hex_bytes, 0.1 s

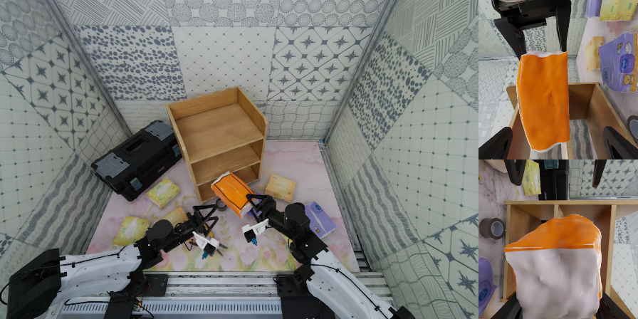R 43 666 336, -75 18 64, -12 -98 13, 65. L -89 684 301, 81 5 58, -5 100 -3, 90. Camera 881, 0 78 63, 100 0 0

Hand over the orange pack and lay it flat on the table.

7F67F58028067F980CBBC80080080080080080000C
